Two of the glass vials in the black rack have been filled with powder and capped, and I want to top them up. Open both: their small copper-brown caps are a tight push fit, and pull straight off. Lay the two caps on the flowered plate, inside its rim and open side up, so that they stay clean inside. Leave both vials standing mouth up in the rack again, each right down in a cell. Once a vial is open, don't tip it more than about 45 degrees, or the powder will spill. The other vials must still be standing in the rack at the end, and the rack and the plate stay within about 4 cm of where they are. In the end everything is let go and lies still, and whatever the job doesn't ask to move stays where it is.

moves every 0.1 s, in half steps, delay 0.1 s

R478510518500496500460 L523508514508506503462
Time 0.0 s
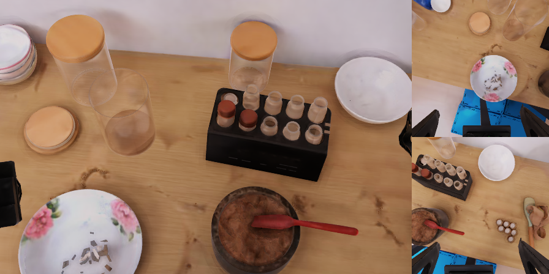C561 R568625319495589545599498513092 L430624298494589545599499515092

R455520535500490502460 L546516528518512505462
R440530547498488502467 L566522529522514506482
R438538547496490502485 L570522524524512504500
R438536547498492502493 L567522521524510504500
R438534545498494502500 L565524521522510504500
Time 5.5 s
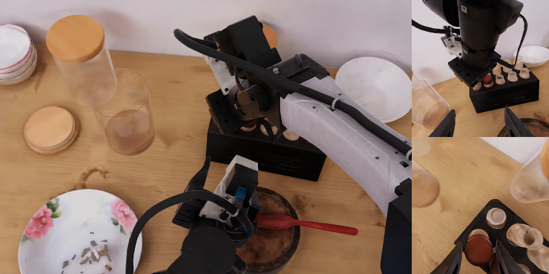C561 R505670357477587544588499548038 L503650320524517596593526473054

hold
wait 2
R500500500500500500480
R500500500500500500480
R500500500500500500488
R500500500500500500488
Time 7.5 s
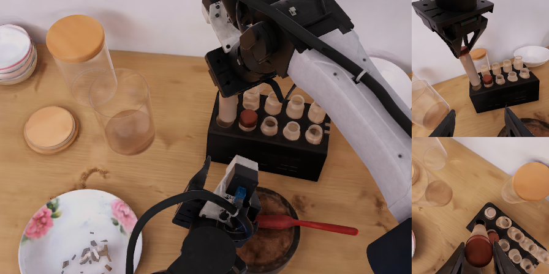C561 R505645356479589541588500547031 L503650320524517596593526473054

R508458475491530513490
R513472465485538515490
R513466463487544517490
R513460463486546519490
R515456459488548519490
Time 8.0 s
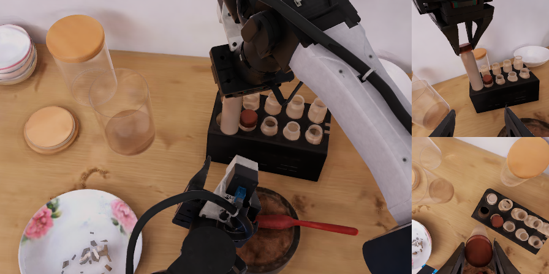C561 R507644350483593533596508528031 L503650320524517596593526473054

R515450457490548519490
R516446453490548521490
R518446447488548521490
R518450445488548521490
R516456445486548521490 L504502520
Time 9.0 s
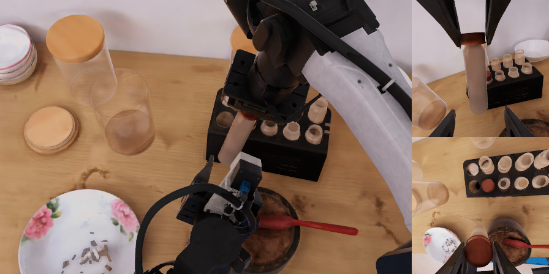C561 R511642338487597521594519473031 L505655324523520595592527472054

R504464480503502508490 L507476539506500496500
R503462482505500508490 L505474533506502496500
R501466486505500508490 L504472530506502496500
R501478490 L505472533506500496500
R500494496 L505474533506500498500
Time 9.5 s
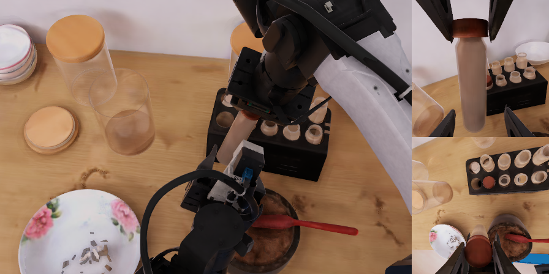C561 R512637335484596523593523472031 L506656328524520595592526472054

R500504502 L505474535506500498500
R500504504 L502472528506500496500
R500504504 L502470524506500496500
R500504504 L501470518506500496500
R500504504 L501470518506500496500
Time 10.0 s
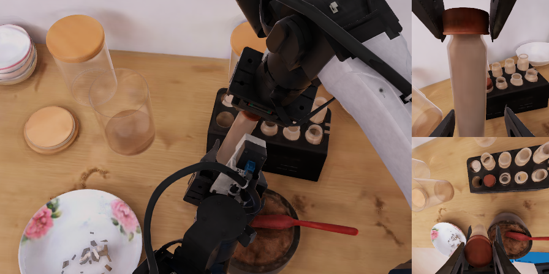C561 R512637334483596523593523472031 L507656330524520595592526472054

R500504504 L501472518506500498500
R500504504 L499472518506500498500
R500504504 L499478514
R500504502 L499490508
R500504502 L502494504
R500504502
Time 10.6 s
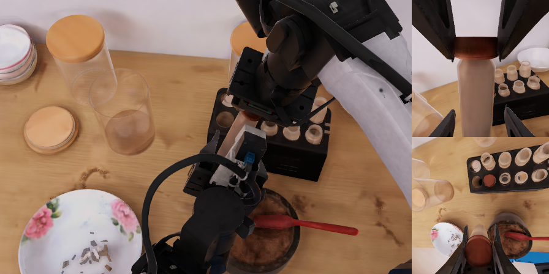C561 R512637334483596523593523472031 L507652333524517596593526472054

R500504502
R500504502
hold
L500502500500500500460
L498502500500500500460
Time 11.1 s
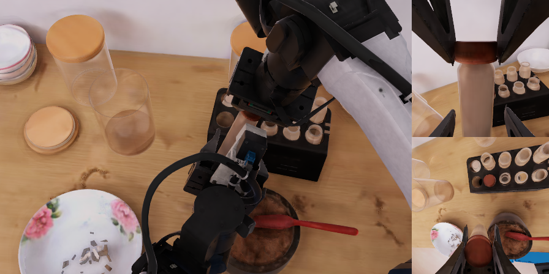C561 R512637335483596523593523472031 L507652333524517596592526472044

L500502500500500500481
L500500498500500498486
L500500498500500498486
L500500498500500500486
R498500500500500500524
R498500500500500500524
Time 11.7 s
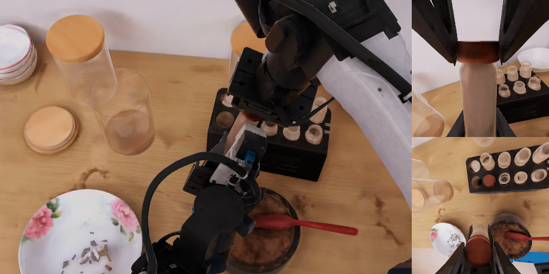C561 R512637335483596523593523472035 L507652333524517596592526472029

R500500502500500500515
hold
hold
hold
R494496502495508512500 L496502502502500496490
R488494501488518523500 L492504503503500492490
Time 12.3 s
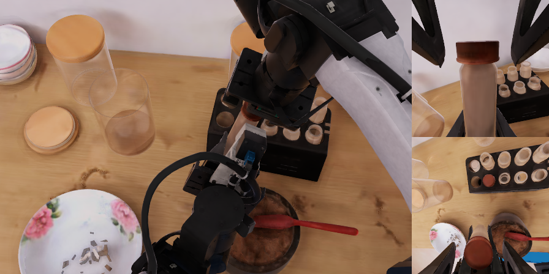C561 R511637335483596522593523472054 L507652333524516596593526472029

R482490503483524533500 L488512505503500490490
R483488507479530536500 L482522505501498492490
R483484507477532538500 L482528503499498490490
R482482505477532540500 L484524503501500488490
R482478505475530540500 L486518505501500486490
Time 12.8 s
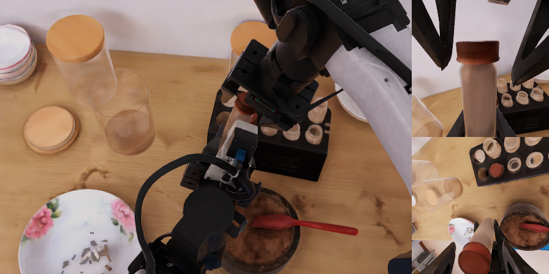C561 R508637335468594515583535456054 L505649335524508597594521475029

R484476503473530540500 L486516505501500484490
R484474503471530540500 L490510505501500484490
R484472503471528540500 L492508505501500482490
R484468505471528540500 L494504506501500482490
R485464507471526540500 L495500508502500480490
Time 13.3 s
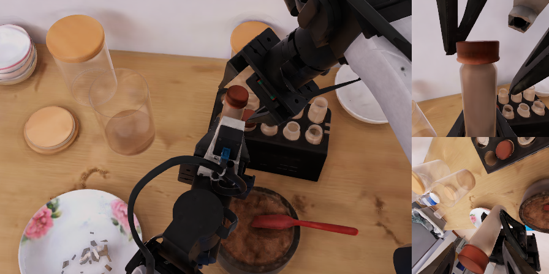C561 R506633336449586508564544436054 L504647337524498597596511476029

R489462507471526540500 L497492510504500480490
R489460507471524540500 L499486514506500478490
R492458505469524540500 L503476516508500477490
R494458506467522539500 L507468519510500475490
R496456506467520539500 L508458521510500473490
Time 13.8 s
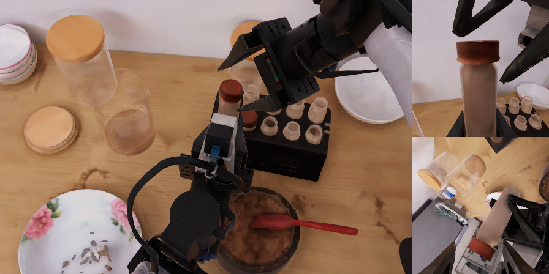C561 R504627337432573504542543420054 L504644339524490597597501476029

R497454508467518539500 L510458521510498473490
R500450506467518539500 L513454519510498473490
R502446506467516541500 L515454519512498473490
R506444504467514539500 L518452520512496473490
R508444505465514539500 L527452518510498473490
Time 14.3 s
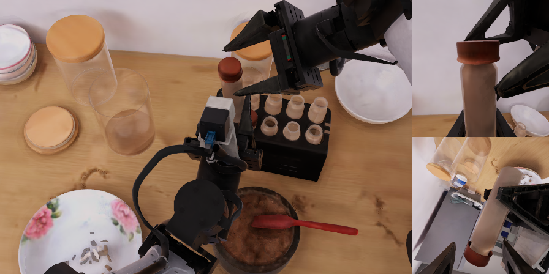C561 R504620339418557500523534409054 L506635343521478595596488476029

R510444505465512539500 L535450515510498473490
R512442505465510539500 L537446513512498471490
R516442503465508539500 L539446513512498471490
R518440505465506539500 L541450513510498471490
R514454501474504530500 L529468508506498478490
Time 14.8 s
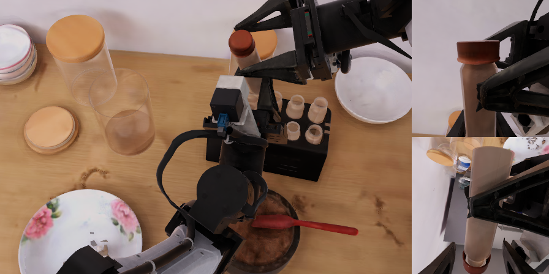C561 R506611341407537498510519402054 L513623346515466593593474476029

R508468499484502521500 L516486501503500486490
R504480496491500511500 L506498498501500492490
R504488494491500507500 L506500500
R506492496494500506500 L508500501
R506492498496500506500 L508500501
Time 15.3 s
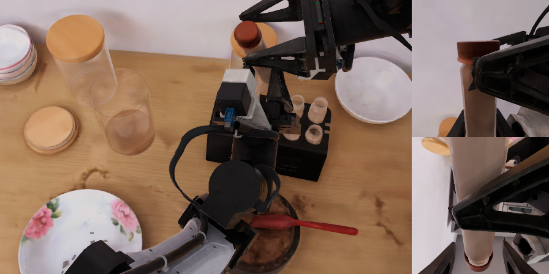C561 R507607341404529497507512401054 L514620347512463592592469476029

R506494498 L508500499
R504496498 L506500498
L504498498
hold
hold
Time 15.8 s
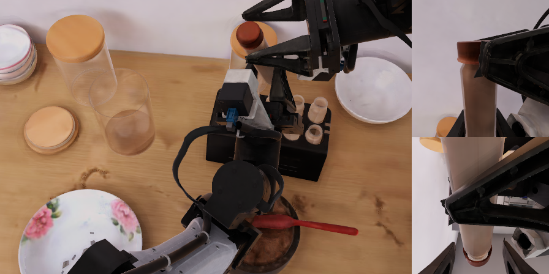C561 R507606341404526496507511401054 L515621347512463592591467475029

hold
hold
R500502500500500498461
R500500500500500498461
R500500502502500500482
R498502502502500498484
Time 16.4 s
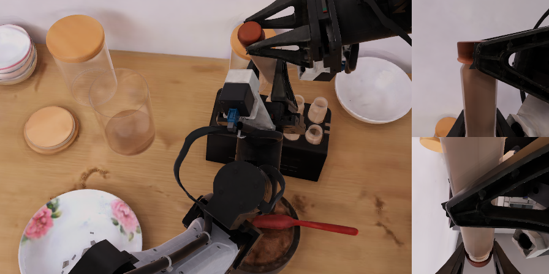C561 R508606341404526496507510401031 L516620347512462592591467475029

R498502500500500498484
R498502500500500498484
R496496500 L500510502
R494490500 L504516502
R490484497 L506524504
R488480497 L510532505
R490476497 L512538505496500504490
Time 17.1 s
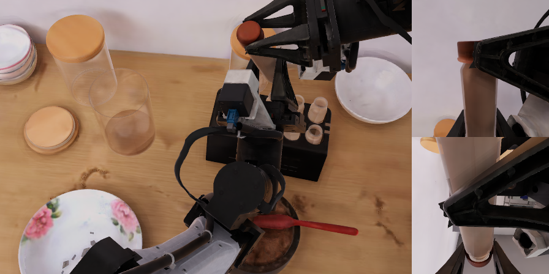C561 R507606341404528497506510401031 L516620347510461591590465475029

R490472497 L514544505494500506490
R488468495504498506490 L516550503493502507490
R487464493505498508490 L518556503491502509490
R487458491505498508490 L522560504491502511490
R489458491507496511490 L522560502489504511490
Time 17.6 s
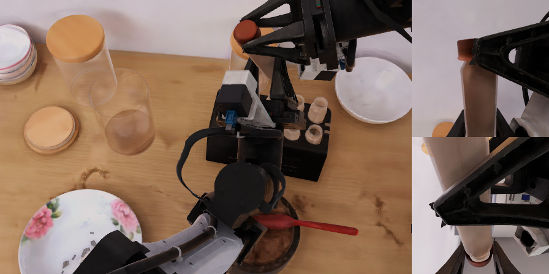C561 R506606341405531497505506400031 L515620348508458590590463475029

R491458491509496511490 L524560500489504513490
R493462489509496511490 L522556498489504513490
R495480490504496506490 L512540497491502509490
R495484490 L504530496493500507490
R495484490 L504530496493500507490
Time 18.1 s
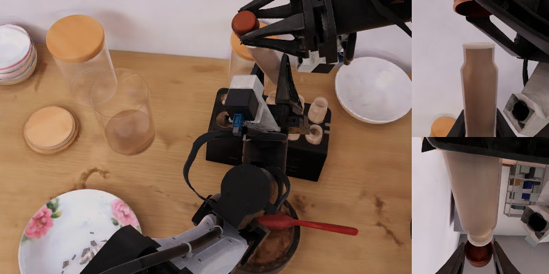C561 R506602342404528498505510401031 L518624348510460591590464475029

R497488492 L504526498495500508490
R498492494 L502518498496500506490
R498496496 L502510500
R498498496
hold
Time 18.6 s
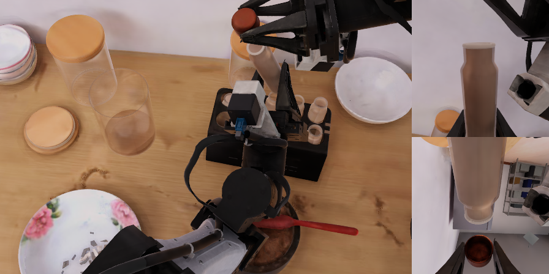C561 R506601341404527497506511401031 L518628348511463592591467476029

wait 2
R492506503515500493490 L474514502494500504490
R483512509529498488490 L449528506488500505490
R485514509527498488490 L452518504490502503490
R487522511533498485490 L431486505494500496490
R486526519540500481490 L420474500494502494490
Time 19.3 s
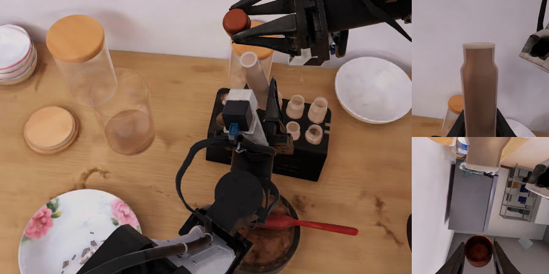C561 R503601341404529497509519402031 L514638349514474596594472479029

R491524517533500483490 L432470499499502492490
R491534515534500479490 L428468496497502492490
R490542519540498477490 L424474492494504496490
R492538519534498481490 L430468492496504494490
R493544517536496479490 L427452488499504492490
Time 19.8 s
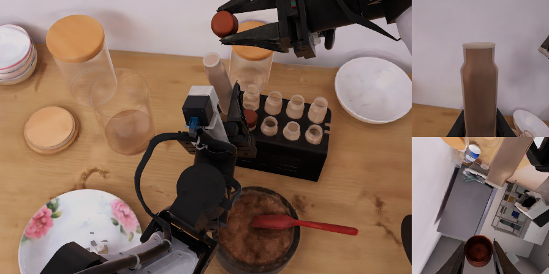C561 R500605343407537502514538409031 L501640349514484598595474482029

R490550519540494477490 L425454484496506494490
R493548515534496479490 L435454485500504494490
R491554513536494477490 L433440483502504494490
R489558513540492475490 L433442479498506496490
R491544507536492479490 L441442481500504494490
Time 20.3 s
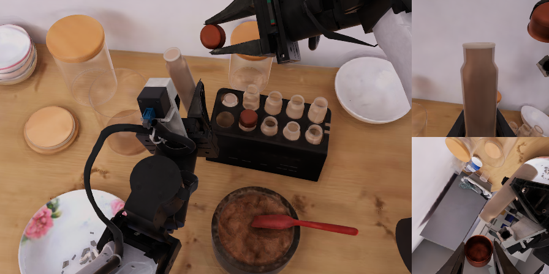C561 R496615346411546505523553418031 L488637346515492598595476483029

R490548505538490475490 L441426483506504494490
R485556507542488473490 L441428483502504498490
R492544503536490477490 L451438488504502496490
R484552499536490475490 L460416493512502495490
R476556500540488471490 L466412499512502497490
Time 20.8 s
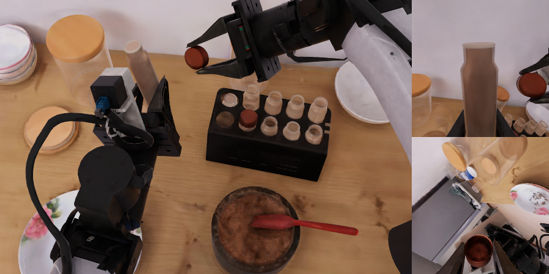C561 R491625347416555506537564432031 L477631344516498599596476484029

R482546497532492474490 L468416501514500497490
R478550494532490472490 L468398501520498498490
R476554498536490471490 L468396501520498500490
R482544499532492474490 L468406499518498499490
R479546492532490472490 L466400495522496502490
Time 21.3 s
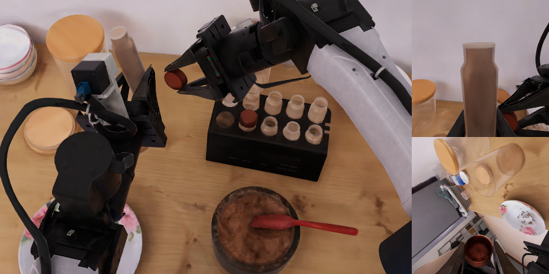C561 R483636345424564508551568448031 L472625345517498599596477483029

R475552492536490471490 L464398493522494502490
R480544494532492474490 L468406493520494502490
R479548488532492470490 L465400489522494502490
R477550490537492469490 L459398485522492504490
R485544493532494472490 L461404485520492504490
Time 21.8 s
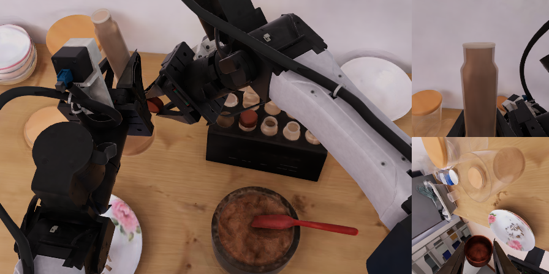C561 R475645341431572512565568465031 L468618345515494599597480484029

R481546486532492470490 L459400481522492504490
R481550488537492469490 L456398476522490506490
R489542493532494472490 L460408479520492504490
R487548487532492470490 L456404472520492504490
R483554487537492469490 L452404470520490506490
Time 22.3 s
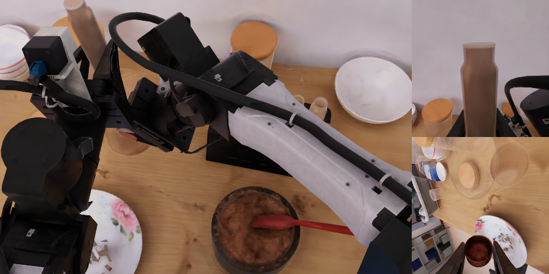C561 R467654335440578518576562483031 L462610343511491599598484488029

R491548491532494472490 L458410473520492506490
R487552483534492471490 L458410471520492506490
R485556483539492469490 L454416468515492507490
R495548490532494472490 L462422471516492505490
R488550475535492469490 L472420472518494505490
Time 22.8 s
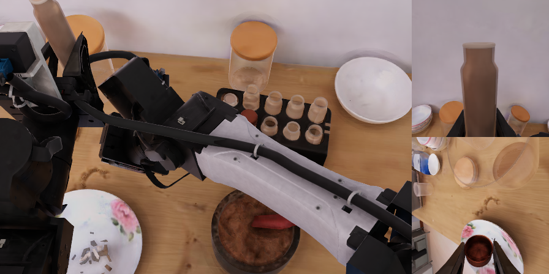C561 R460662330448581528584554500031 L454604339505490599599489494029

R477552466539488467490 L478428472518496505490
R481548464530490472490 L484438477516498505490
R477550462534488471490 L482450478512498505490
R466560445539484467490 L481468484507496507490
R457564430545480463490 L477476486504494506490
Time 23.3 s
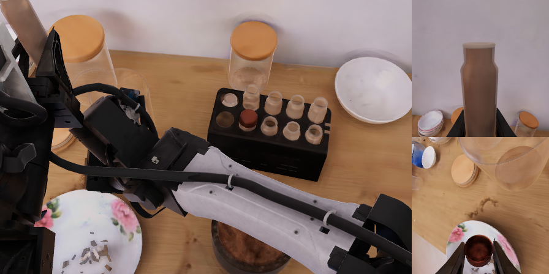C561 R455667324455580539589542516031 L449599336501486599600493498029

R466564443547482464490 L477478482503494508490
R487572467549490462490 L472476478505492508490
R494572475551492462490 L466476475505490508490
R509558493539498467490 L474478478506492504490
R509552489537498469490 L476484480504492504490
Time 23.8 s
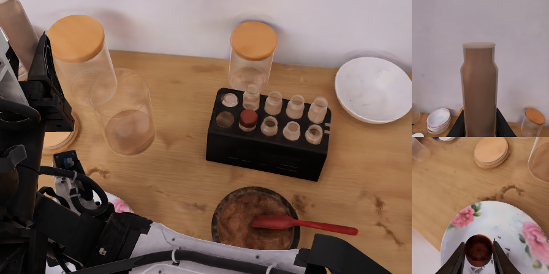C561 R443675307458575551589523540031 L446599335499488599600497500029

R507544493536498473490 L475490482502492504490
R507546493536498475490 L473492482502492504490
R510546495528500476490 L477488482504494502490
R520548506522502480490 L481486484504496502490
R523548516517506483490 L485486485504496500490
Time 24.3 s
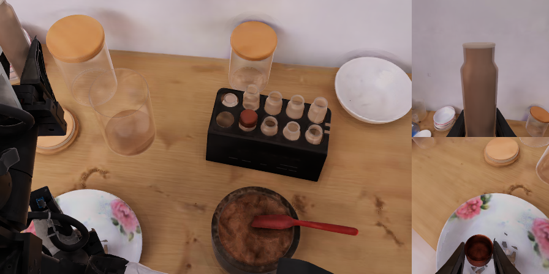C561 R439679302460569560587509548031 L444600334497489599600499503029

R523550516513506485490 L487484485506496500490
R521552512511506485490 L487484485506496500490
R519550510511506487490 L487484487506496500490
R519548508511504487490 L489484489
R521548508511504487490 L493490493
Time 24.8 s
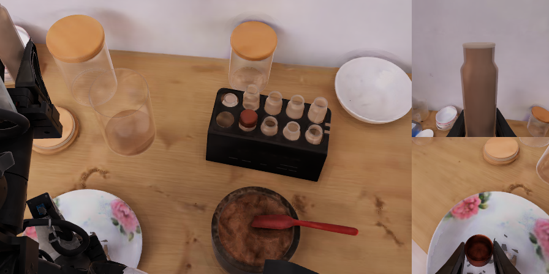C561 R439682302461568562587506548031 L443599333496488599600500504029

R521546510511506487490 L496494498
R521540510509506487490
R521534510509506487490
R521530512509506489490
R521528512509506489490
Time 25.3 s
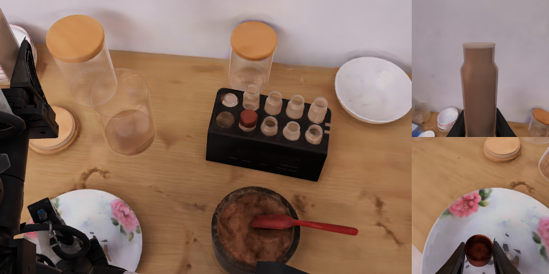C561 R439685302461568563587505549031 L442598332495487599600500505029

R521530512509506489490
R517526509507504491490
R511516507504504494490
R506504504
hold
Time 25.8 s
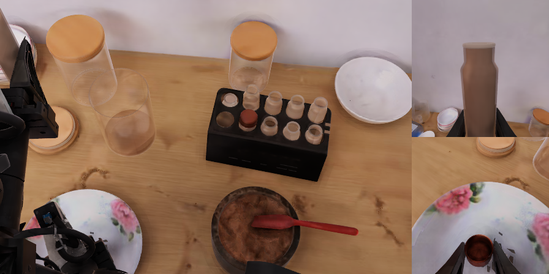C561 R442689303466568566588499547031 L442598332495487599600500505029

hold
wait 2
R486496497
R474494496
R470490498
R472490500
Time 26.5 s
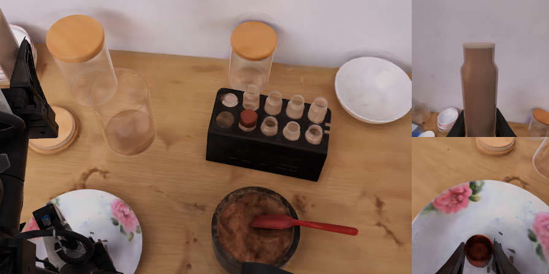C561 R441690303468568566588497547031 L442598332495487599600500505029

R478492502502500506490
R482498503
R484500503
R486500503
R488504503
